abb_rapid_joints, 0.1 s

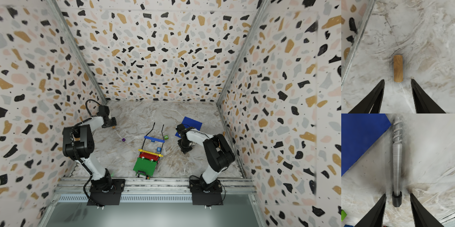R joints 27 96 53 -47 -2 89, 233 -179 13, -2 2 -100, -89 -46 1, 49. L joints 10 105 67 -23 -4 -7, 427 396 60, 47 16 -87, 33 -94 0, 53. Camera -133 -52 872, 64 -3 -76, 0 -100 4
T_ROB_R: MoveAbsJ [27.3,95.6,52.6,-47.4,-1.8,89.3], vmax, fine, tool0;
T_ROB_R: g_MoveTo 48.6;
T_ROB_L: MoveAbsJ [9.7,104.8,67.3,-23.2,-4.4,-7.5], vmax, fine, tool0;
T_ROB_L: g_MoveTo 53.4;

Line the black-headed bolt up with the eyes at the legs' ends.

T_ROB_R: MoveAbsJ [27.3,95.6,52.6,-47.4,-1.7,89.3], vmax, fine, tool0;
T_ROB_R: g_MoveTo 48.2;
T_ROB_L: g_MoveTo 54.0;
